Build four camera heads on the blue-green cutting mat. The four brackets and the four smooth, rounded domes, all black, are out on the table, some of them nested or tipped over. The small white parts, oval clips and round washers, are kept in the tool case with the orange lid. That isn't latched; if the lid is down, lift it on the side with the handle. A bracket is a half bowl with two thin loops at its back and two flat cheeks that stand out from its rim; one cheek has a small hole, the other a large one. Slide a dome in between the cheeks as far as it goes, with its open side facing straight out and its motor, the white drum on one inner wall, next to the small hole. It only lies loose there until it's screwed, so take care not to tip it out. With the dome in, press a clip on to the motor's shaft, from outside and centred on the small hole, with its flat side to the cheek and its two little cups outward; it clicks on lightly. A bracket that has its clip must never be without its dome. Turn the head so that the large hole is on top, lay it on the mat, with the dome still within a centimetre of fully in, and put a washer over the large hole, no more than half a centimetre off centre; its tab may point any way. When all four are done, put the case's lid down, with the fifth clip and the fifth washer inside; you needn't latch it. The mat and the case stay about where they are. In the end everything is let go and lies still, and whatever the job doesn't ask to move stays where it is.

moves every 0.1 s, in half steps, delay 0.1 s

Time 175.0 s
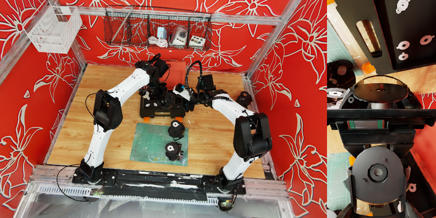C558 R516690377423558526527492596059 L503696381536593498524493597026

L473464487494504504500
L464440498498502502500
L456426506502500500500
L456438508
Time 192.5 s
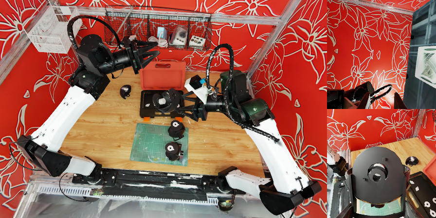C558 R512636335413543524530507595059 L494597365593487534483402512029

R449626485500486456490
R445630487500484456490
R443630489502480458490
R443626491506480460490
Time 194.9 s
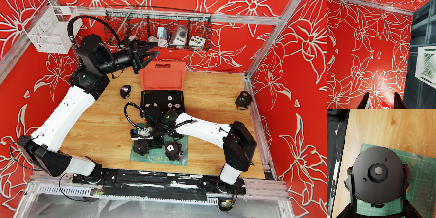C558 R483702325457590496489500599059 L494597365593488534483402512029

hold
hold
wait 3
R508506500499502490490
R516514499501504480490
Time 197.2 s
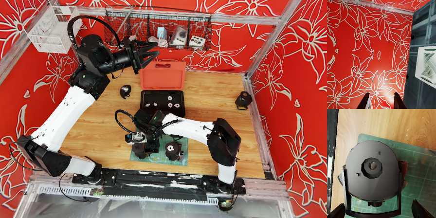C558 R481709324475597496488501599078 L494597365593488534483402512029

R510482497500500496500
R512470495
R514452497
R516440497
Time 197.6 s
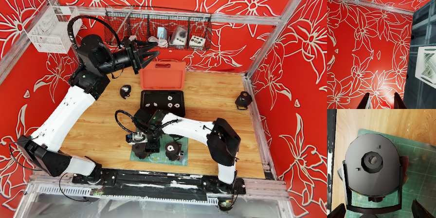C558 R483708324478597496489502599078 L494597365593488534483402512029

R516430499
R514420503500500506500
R514424505502500508500
R512432503503500510500
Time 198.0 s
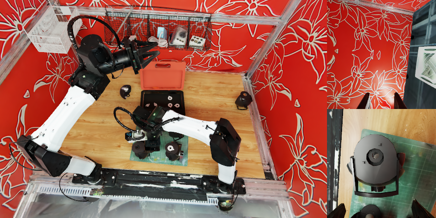C558 R483702324479598495489503599078 L494597365593488534483402512029

R512450501502498508500
R510460501502498506500
R506466500502498506500
R506468502502498508500
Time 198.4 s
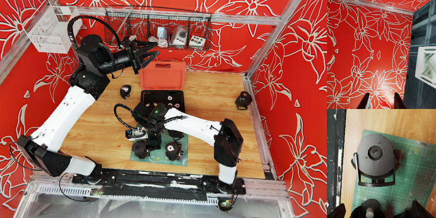C558 R484698324479598495489502599078 L494597365593488534483402512029

R504470502502498508500
R504472502502498508500
R504472502502498508500
R504470502502498508500
R502474502502498508500
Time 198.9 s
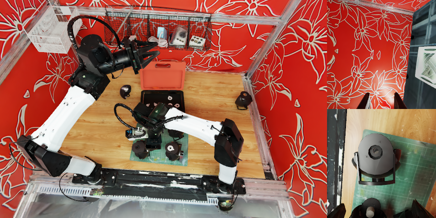C558 R485697324478597496490502599078 L494597365593488534483402512029

R500482500500498506500
R498494498
hold
hold
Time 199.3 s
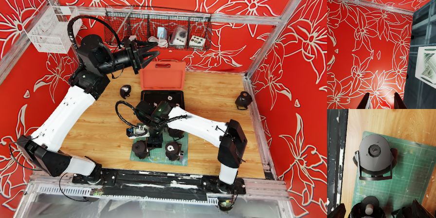C558 R485694324475597497489500599078 L494597365593488534483402512029

hold
hold
hold
hold
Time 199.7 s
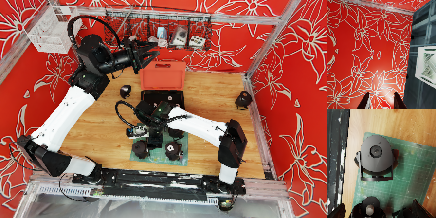C558 R485694324475597496489501599078 L494597365593488534483402512029

R507486512502510504500 L503530514507494516500
R513468521505520510500 L505562526514490531500
R532432536509534520500 L510600541515486547500
R545402546514546529500 L515626557511482557500
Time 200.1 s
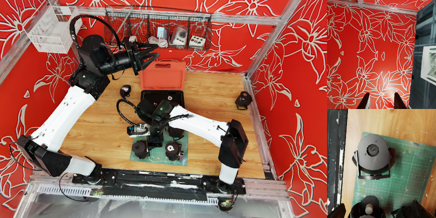C558 R486692326473596498493500600078 L494601366593493535490401507029

R555388553516552533500 L520644571510482566500
R557388557516556533500 L520650575510480570500
R555398559514556531500 L520646569512482571507
R554400561514556531500 L519642561512484571507
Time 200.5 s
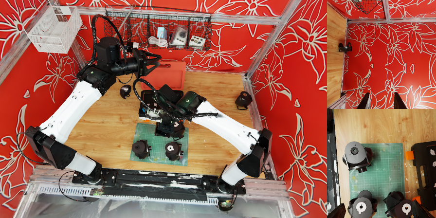C558 R495672334456589514517493598078 L496622376588520544520402505030

R552392565516558535500 L519638561514484571506
R552380569518558537500 L516638563514484571500
R552372569520558539500 L516638563514484571500
R552370571520558539500 L514636565512484571500
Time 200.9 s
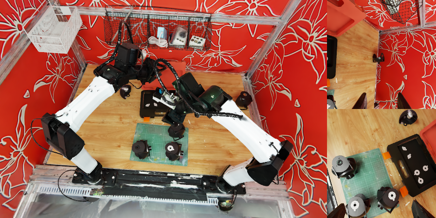C558 R504655343449579533544491589078 L500644385573546550552415503037

R554376569520558539500 L514632565514484571500
R554378569520556539500 L512630563514482571500
R552384563518552537500 L509632562514482573500
R548386561518550535500 L509632562512482573500
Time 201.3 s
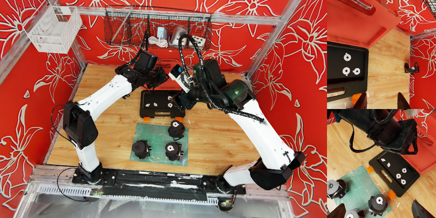C558 R513637352447566553567494574078 L503666393550566556578437504037

R539402554518542531500 L507632560512482573500
R533420550515538525500 L505632558512482573500
R523448545509530518500 L507630554510484572500
R516458541509524514500 L513628551510486568500
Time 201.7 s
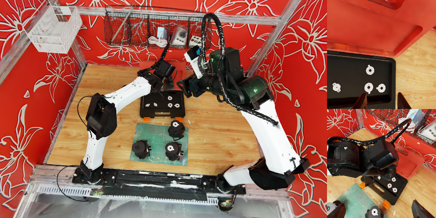C558 R520621358449554567579499561078 L507687402522576561594467507037

R510474533507518510500 L519616545509490556500
R506486528504514508500 L522606537509492546500
R501490526504512506500 L511584519506494534500
R501490524504510506500 L505566510503496524500
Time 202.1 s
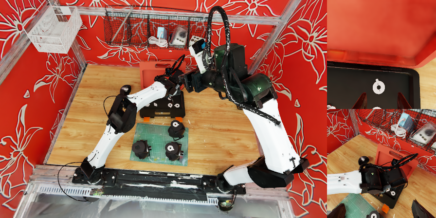C558 R522618360451551571582501557078 L512706410502576565599490509037

R499490524504510504500 L494546498501496516500
R499490524504510504500 L496534500503496512500
R499492522504510504500 L498528498503498510500
R499496522502510504500 L500530498500498508500
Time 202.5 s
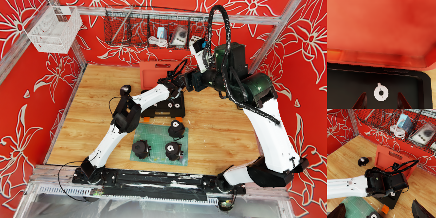C558 R522617360451550572583501556078 L512711410497576565599495510037

R499496518504508504500 L500532496498498508500
R499494514504504504500 L500532494498498508500
R498496508 L500532494498498508500
R498500504 L500532494498498508500
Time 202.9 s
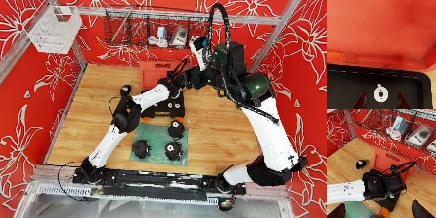C558 R522616362453548574585502553078 L512711411497575566599496510037

R498506502 L500528494498498506500
R500506500 L502516496
R500506498
L500494500
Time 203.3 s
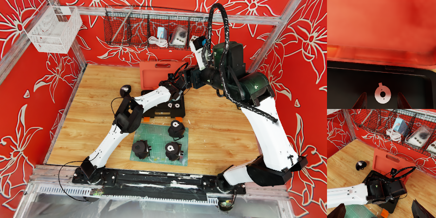C558 R522617363453548574585502553078 L512715410494576565599499510037

L498494502
R502498496 L500494500
R502498496 L500494500
R502498496 L500494500
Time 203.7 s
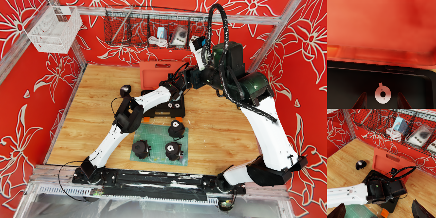C558 R522617363453548574585502553078 L512715410493576565599499511037

L500494500
R502498496 L500494500
R502498498 L500494500
L500494500
L500494500
L500494500
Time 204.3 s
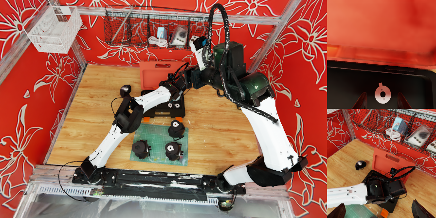C558 R522617363453548574585502552078 L512715410493576565599499511037

L500496500
L504500502502500498500
L506506506504500498500
L508524504
L508540502
L506552498
L504558496498502502500
L504554498
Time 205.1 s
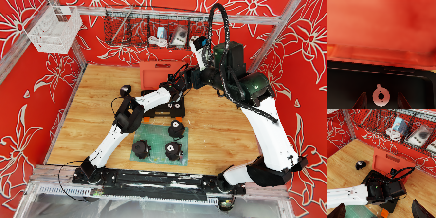C558 R522617363453548574585502553078 L513717410494575566599498511037

L502554498
L500556494
L498556494496500504500
L500548494496500504500
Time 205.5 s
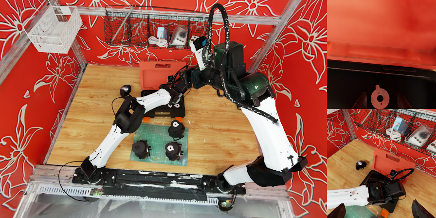C558 R522617363453548574585502553078 L513720410495575566599497511037

L500542496
L500536496
L500532496
L500530496
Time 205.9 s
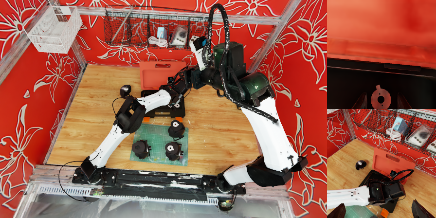C558 R522617363453548574585502553078 L513722410494575566599498511037

L500530496
L500528496
L498524494
L498514496498500502485
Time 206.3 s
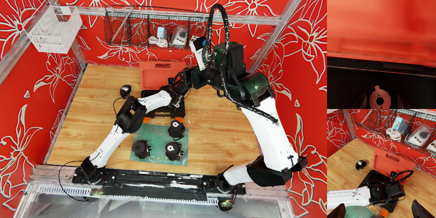C558 R522617363453548574585502553078 L513724410494575566599498511037

L498504498498500502485
L498504496496502502491
L496502496
L496498494
